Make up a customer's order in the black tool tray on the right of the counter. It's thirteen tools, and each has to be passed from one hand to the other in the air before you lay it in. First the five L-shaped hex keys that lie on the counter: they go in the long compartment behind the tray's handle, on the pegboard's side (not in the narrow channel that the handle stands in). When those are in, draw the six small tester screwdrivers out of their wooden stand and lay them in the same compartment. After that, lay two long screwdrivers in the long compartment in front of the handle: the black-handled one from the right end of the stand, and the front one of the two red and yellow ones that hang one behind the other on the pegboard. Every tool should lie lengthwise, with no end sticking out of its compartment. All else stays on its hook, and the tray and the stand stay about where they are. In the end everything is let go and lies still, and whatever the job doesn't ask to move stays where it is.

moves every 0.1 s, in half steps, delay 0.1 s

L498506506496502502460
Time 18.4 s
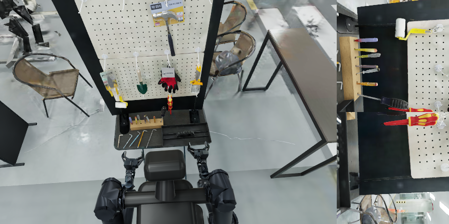C557 R537825406490504599599508510107e551784278 L430822391505505600600502495107e429782262

L497510514490504503460
L492516530482510507460e439502514
L489520541473514510460e416502525
L493520548471518512460
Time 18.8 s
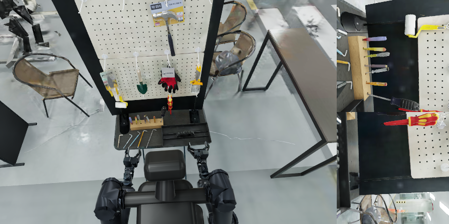C557 R537825406490504599599508510107e551784278 L428827395509518598599503490060e424783263

L497518552471518510470
L491520552471516510485e430502564
L489518553471516510495e427498576
L491522554469518512500
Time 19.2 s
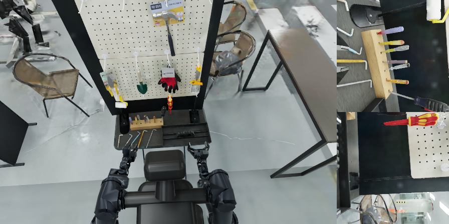C557 R537825406490504599599508510107e551784278 L427835403519542589597506477025e411783274

L493518556471518512500
L489520555471516512500
L487522555469516510500
L488522557469516510500
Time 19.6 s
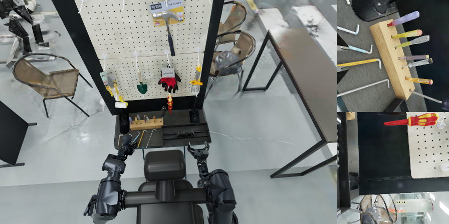C557 R537825406490504599599508510107e551784278 L425842413526566570592506461025e402782294

L486522557471516512500
L492508540485508509500
L492508532486508507500
L495526522478510507500
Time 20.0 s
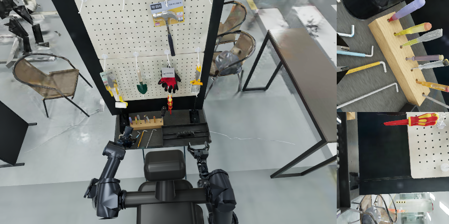C557 R537825406490504599599508510107e551784278 L423846420527577558588504454025e400779310

L490518531481508509500
L492514526488506507500
L497514516492506504500
L497514510494504504500
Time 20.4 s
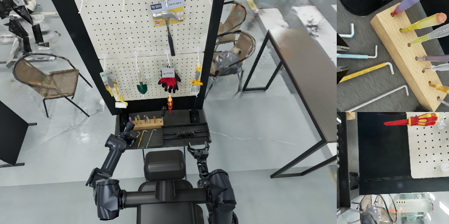C557 R537825406490504599599508510107e551784278 L422851424527585545585501448025e402774323

L497512510494504504500
L499510510494504502500
L497510510494502502500
L497512510494502504500
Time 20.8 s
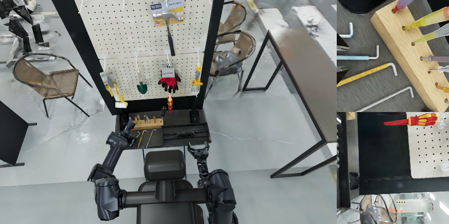C557 R537825406490504599599508510107e551784278 L422854425526587541584500446025e403772327

L500506508
L502498506
hold
hold
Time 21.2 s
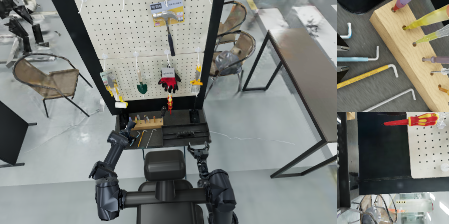C557 R537825406490504599599508510107e551784277 L422855426526588539584500445025e405771330

hold
R494498502496500504460 L500504500
R486496505492500505460 L500508498
R469486510485500511460e530494496 L500514496
R457484513479500519460e540494498 L500518494
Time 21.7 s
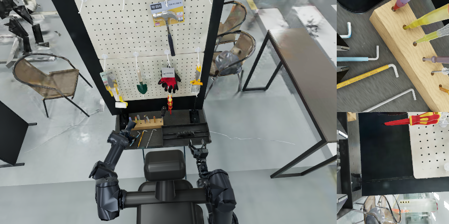C557 R536825407490509599599512508072e552784277 L422856426526588539584500445025e405771330

R445476515477494519472 L500518494
R445474517475496518485 L498514494
R449470519475498520500 L498508496500502500493
R449470521477498523500e528502538 L498506498500502500493
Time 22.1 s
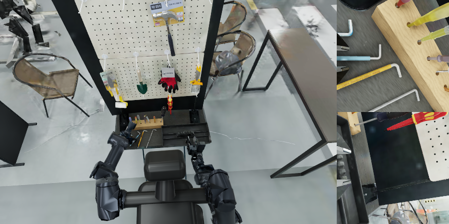C557 R526823410487528595596527506039e556784278 L422858426526588539584500445024e406771330

R450468523477500521500e535502548 L498506498500500500477
R449470523477496517500 L498502500500500500481
R446466525477496521500 L500500500500500500491
R450470527477498521500e498506560 L500500500500500500494
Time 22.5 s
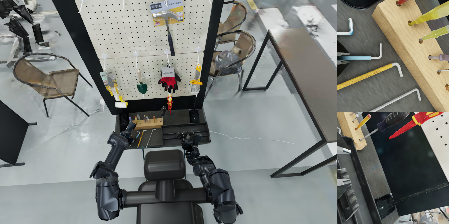C557 R515820412480544587590543499039e559785286 L422859425526588539583500445006e406772330

R454468529477500521500e504504568 L502490500500500500494
R452472527475498518500 L506482498502500500494
R454474525477498519500 L524464497506502500494
R458474525481500519500e492498560 L541454492506502500494
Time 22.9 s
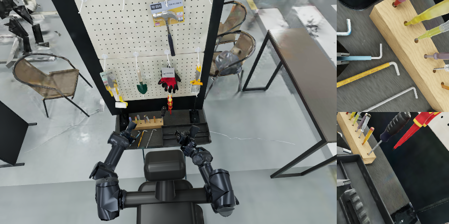C557 R504815416470559575582556489039e557786299 L424855425525588540583501444006e405772329

R473482520485502513500e511494549 L538460496506504500494
R477486517488500507500 L540462494508504500494
R471488514485498511500 L547460491508504500494
R467484516483498513500e501490546 L559456492510504501494
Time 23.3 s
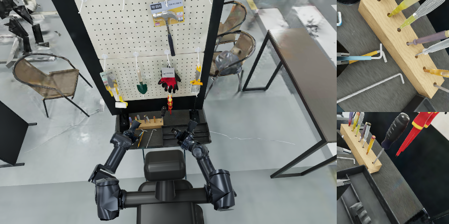C557 R498813419465564569577561482039e555785307 L431847424526586544582504443006e404774325

R483488515490500507500e522488537 L538472496506502500494
R483490513492500505500 L540472494506504498494
R475492511485500509500 L547462493508504500494
R467486514483500513500e501486544 L561454492510506501494
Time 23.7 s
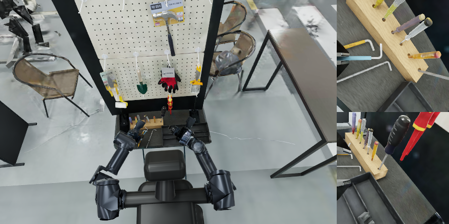C557 R493811421461568562572565476039e556784314 L440840424526584548581508441006e406776322

R481486513489500509500e520486537 L541470492506504500494
R485492511492498505500 L541472492506504500494
R477492511487500509500 L549462493508504502494
R471488512485500511500 L563454492510506501494
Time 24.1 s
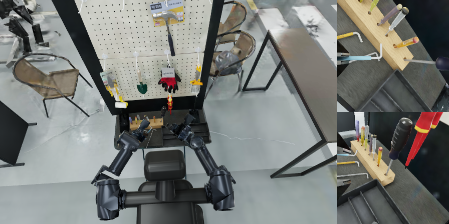C557 R488809422455570555567568469039e556781321 L449832423527581552579512440006e408777321

R481490511490500507500e514484535 L540470494506504500494
R489492509496500504500e528482530 L538472494506502500494
R496498506496498500500 L548462495508502500494
R490496505494498504500 L565454492510506499494e512500507
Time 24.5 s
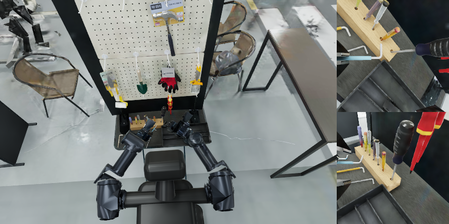C557 R484807424451571550563569464039e557779326 L460824422528578556577517439006e411778321

R494496506 L540470494506504500494e500496508
R496498504e519490513 L534466494506504500494
Re525488512 L539458490508504502494
L545458489506504500494
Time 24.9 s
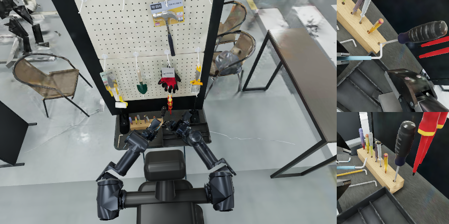C557 R483807424449571548562569463039e558778329 L467818420528576559576520438006e413778322

L533470492
L523474491504502500494
Re518492507 L519476489
Re519490509 L517480487
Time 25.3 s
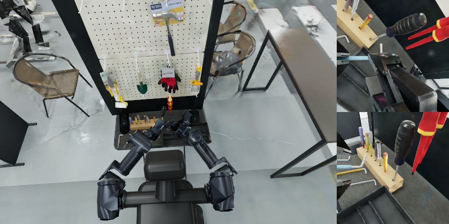C557 R483807424450572548562569463039e559777329 L473812418529574560575522437006e416779323

L513484489
L510486493
L510486493e495494510
L508486495e493494510
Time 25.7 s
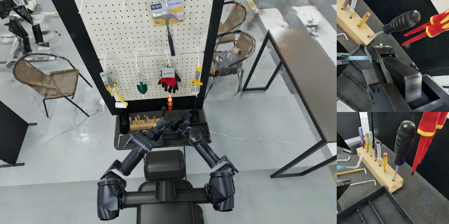C557 R483807425450572548563569463038e561776330 L476809416529574560575521437006e417779324

L504486496
Re518492507 L506488494
Re516492507 L506492496
L504496500
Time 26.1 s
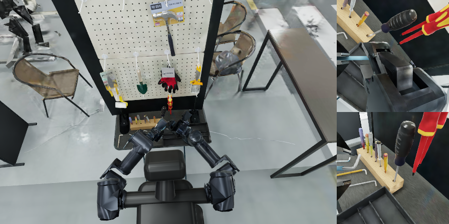C557 R483807425450571548562569463038e562775331 L477807415529574561575522437006e417778325

hold
hold
hold
hold
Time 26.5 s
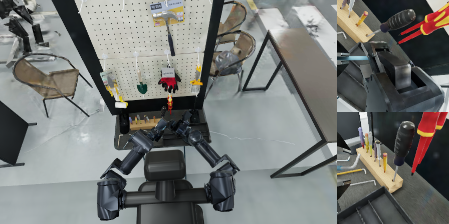C557 R483807425450572549563569463038e563775331 L477807415529574561575522437006e417778325

hold
hold
hold
hold
R500500500500500500462
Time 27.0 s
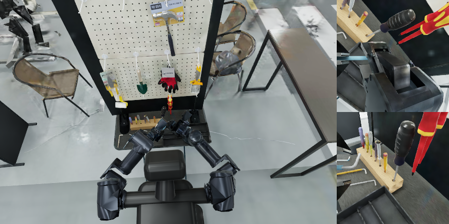C557 R483807425450572548563569463038e563775331 L477807415529574561575522437006e417778325

R500500500500500500462
R500500500500500500475
R500498500500500500494
R500498500500500500494
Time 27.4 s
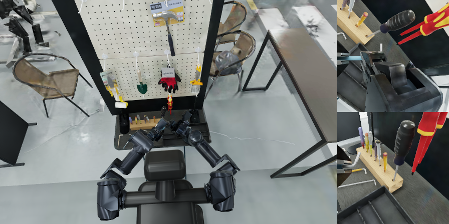C557 R483807425450572548563569463007e563775331 L477806415529574561575522437006e417778325

R500498500500500500494
L500498498500500500518
L500496496500500500518
R509498509498504500494 L494486494500500500514
R521500517496508498494 L487478491498498500505
R544508527492516498494 L462494498496496498500
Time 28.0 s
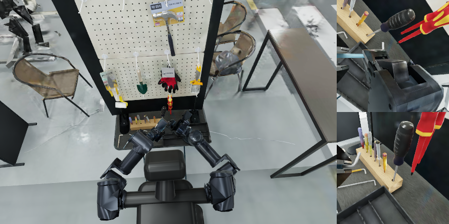C557 R485806426451572549562568461007e563775332 L476805413529575560575521437023e416778325

R560518530490522497494 L446512505496494498500
R553518523490518497494 L448520505496494500500
R553528513490518497494 L452528503494496500500e462494492
R561536512490520497494 L443540507494494500500e457492489
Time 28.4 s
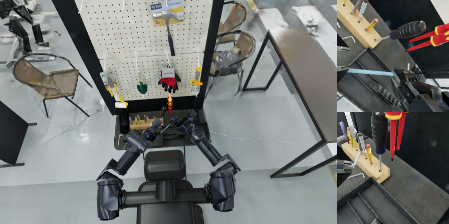C557 R494808431458575550557565450007e564774332 L469807414529576558576518438023e412778323

R570544510488522495494e518498493 L429544512494492502500
R546530505492514498494e514496499 L456528505496494502500
R544528505492512496494 L458528503496494500500
R556534509490516497494 L448538505494496500500
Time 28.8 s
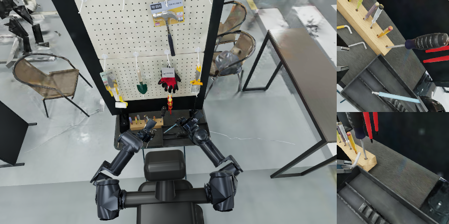C557 R504814433465579551551561440007e566774331 L459814415528578556579515440023e405776321

R569542512488522497494 L432548506492494502500
R546530507490514497494 L458528505496496500500
R544528505490512497494 L458528503496494500500
R558532510490518495494 L448536505494494500500
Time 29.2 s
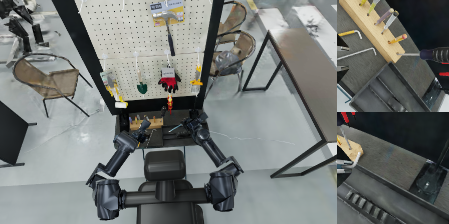C557 R514819435472583549545556431007e567774331 L450821416527580554580512441023e401775319

R569538512490522495494 L434546506492494502500
R544524507492514498494 L456528505496496500500
R544524509492514498494 L458528505496496500500
R557530512490518497494 L448536505494494500500
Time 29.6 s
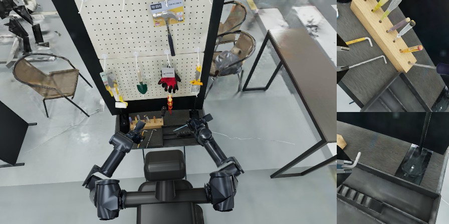C557 R526825437480586547537551422007e567774331 L441828417527582551582509443023e397774318

R567538512488520497494 L434544506492492502500
R542522509494512498494 L458526505496496500500
R540522508494514498494 L458526505496496500500
R553530511490518497494 L447534509494494500500
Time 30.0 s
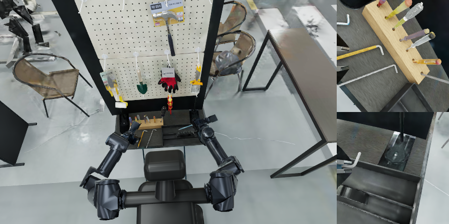C557 R536831439486589543528545416007e567772333 L431835417526584548584505445023e394773318

R567536512488522497494 L431542508492494502500
R542520509494514500494 L457524507
R534526508494512500494 L457526507498496502500
R541538511492514498494 L451536507496496500500
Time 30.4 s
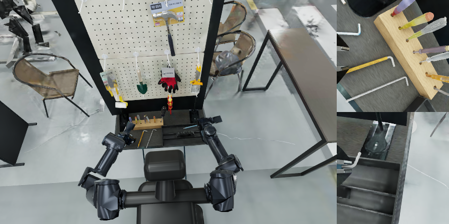C557 R545836441492591540520541411007e566771336 L423841418524586545585503447023e393771319

R545540511492514498494 L442540504494494502500
R530524508496510500494 L460524506496496502500
R514526505 L470520506
R506532502498502500494 L472520506498498500500
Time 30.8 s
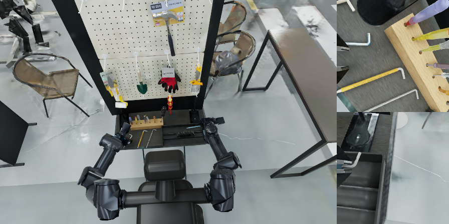C557 R552842443496593537513537408007e564769340 L415848419524587542586501449023e393770321

R504534500 L472520502
R502528502498502500494 L480514505
R504522500 L486512505500498502500
R502518500 L488510503
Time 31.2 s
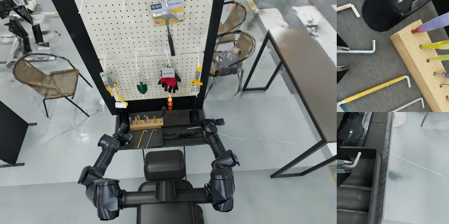C557 R553849444496593536511536408007e561767343 L410852419523588541587500451023e393770322

R502516500 L488508505
R502516500 L486508503
R502518498 L488508503498498500500
R500516498498502498494 L490508503
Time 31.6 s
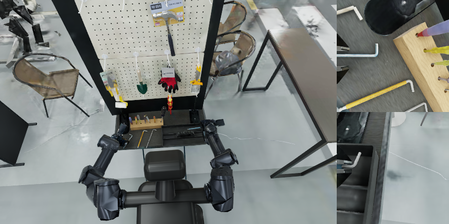C557 R554851444496593536511537408007e560766345 L408854419523588541587500451023e393769323

R500508498 L494502504
L496500502
hold
hold
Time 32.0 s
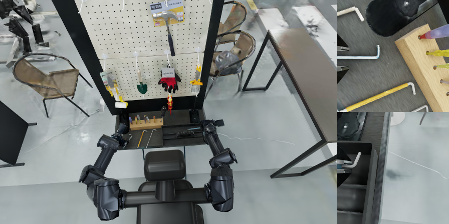C557 R554852444497593536510536407007e559766346 L407855420523588541588499452023e394769324

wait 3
R498508498 L498504502
R496512500 L498508500
R492512502 L500514498
R492510502 L502518498500502500500
R494506502500498500514 L502516498
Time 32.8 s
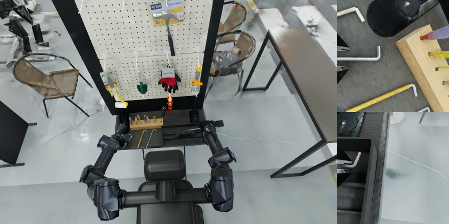C557 R553855444497593536510536407007e557765347 L407857420523588541587500451023e395770324

R496502502500498500511 L500512500
R498498502500500500508 L500508502500500500494
L502504500500500500494
R498484498 L502502500500500500478
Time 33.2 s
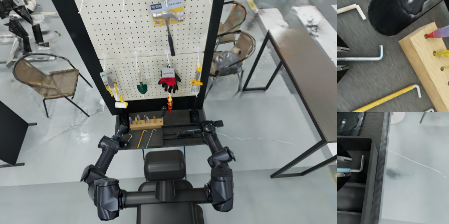C557 R553855444497594535511535407016e557765347 L407859420523588541587500451021e396770325

R496468494 L502500500500500500481
R495450490504496502500 L502500500500500500491
R489440483504494502500e551522453
R491448483e542514465
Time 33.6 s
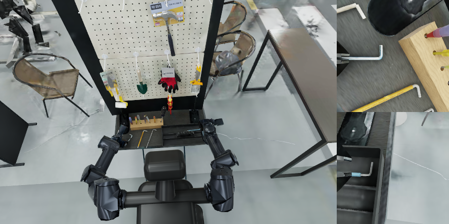C557 R551846443496593536512536408016e562768342 L407859420523588541587500451004e396770325

R471460482506488498500 L504494500
R449466481510480503500 L506488500
R441466476510478503500 L504484500
R469482484504488500500 L500490498
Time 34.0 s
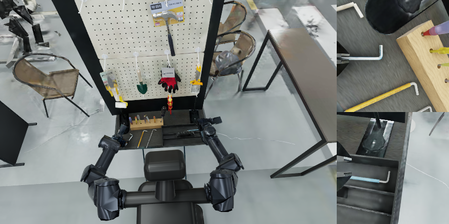C557 R542836440490591541522542412016e568771335 L408857420523588541587500451004e395770324

R465484486504488502522 L516482499504502500496
R449476483508482502522 L530472498506504500496
R435470480510478503514 L538466498506504500496
R457482483508484500500 L526476498
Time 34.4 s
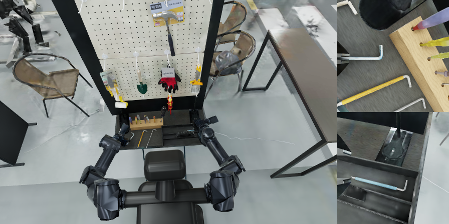C557 R534831438485589544529546416036e569772332 L412853420523587543586502449004e394770322

R459480485508484502500 L536474498504504500496
R447474483510482503500 L548468499506504500496
R435470482510478503500 L560462500508506500496
R455480485506484502500 L544474499506504500496
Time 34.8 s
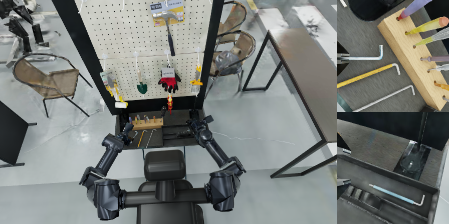C557 R522825434477585547541553425038e570773330 L422846420523586546585506447004e394772320

R459478487508486502500e493508490 L544476499506504498496
R447472485510482503500e493508490 L552470497506504500496
R433468480510478505500 L562462498508506500496
R453478487508484502500 L546472499506504500496
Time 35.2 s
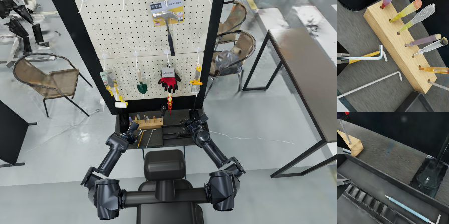C557 R513821432470582549547557433038e569774329 L430840420524584549583508445004e396773319

R455478487508486502500 L542476497504504500496
R443472484510482503500 L552470497506506500496
R431466482512478503500 L562462500508506500496
R453474489508484502500 L544474499506504500496
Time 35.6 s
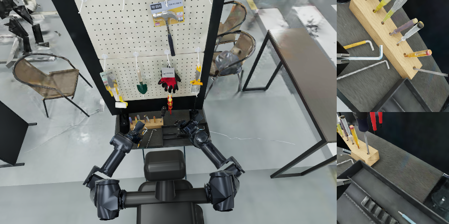C557 R502816429463578550554562443038e569774329 L440834420525582552581511443004e399774319

R454474491508484502500 L546472499506506500496
R445468487510480503500 L552466499506506500496
R435464484512478505500 L566458502508506500496
R456474491508486502500 L540472502506504500496
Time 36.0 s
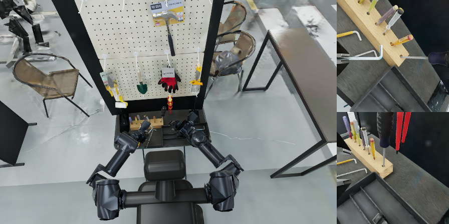C557 R492811426455575549560566455038e568774331 L451828420526579555579514441004e402776320

R474484494504492500500 L544472501506504500496
R476486495504492502500 L552466501508504502496
R472484492504492502500 L570456500510508499496
R482488495504494500500 L542472501506504498496
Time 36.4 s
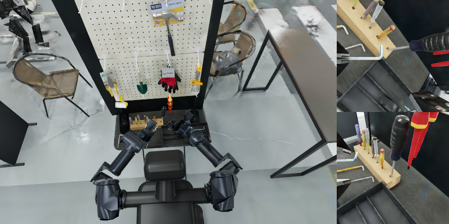C557 R486807425451572549562568461038e566773332 L461821420527577558577518439004e407776322

R490494497 L538472496504504500496
L542464495504504502496
L550458495506504500496
L532472498
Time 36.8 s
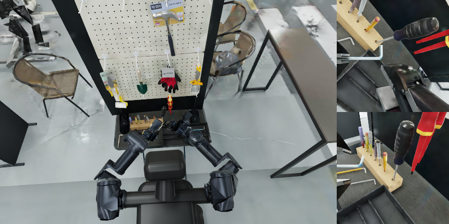C557 R484807424450572549563568463038e566773332 L469815419529575560576521438004e411777324

L523478491
L517478489
L517478489
L512482493e496496508
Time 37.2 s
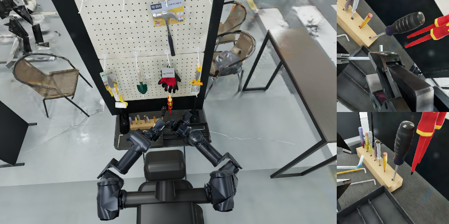C557 R484806424450572549563569463038e566773332 L474811417529574560575521438004e414777325

L510486495e494494508
L504486496
L506488494502502500497
L510488493
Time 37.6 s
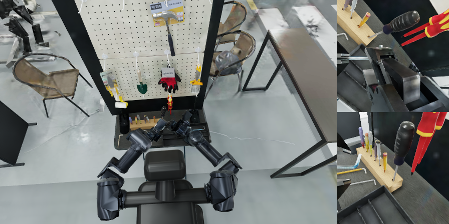C557 R484806424450572549563569464038e566773332 L476808416529574561575522438004e414777326

L508490493
L506494494
hold
hold
